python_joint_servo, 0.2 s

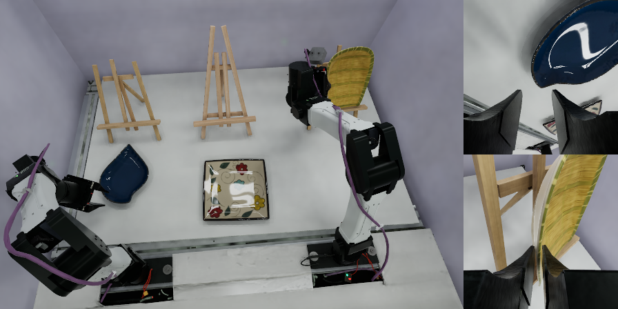R joints 14 110 78 9 60 -6, 506 -331 183, 66 -72 -21, -60 -67 43, 8. L joints 41 81 56 -58 15 -29, 212 411 80, 25 -11 -96, 90 -34 27, 36. Camera -95 26 884, 47 -3 -88, -8 -100 -1
right.servo_j([0.237, 1.922, 1.364, 0.154, 1.047, -0.100])
right.gripper.move(0.008)
left.servo_j([0.707, 1.410, 0.970, -1.006, 0.254, -0.512])
left.gripper.move(0.036)

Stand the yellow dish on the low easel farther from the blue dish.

right.servo_j([0.240, 1.901, 1.308, 0.196, 1.020, -0.095])
right.gripper.move(0.000)
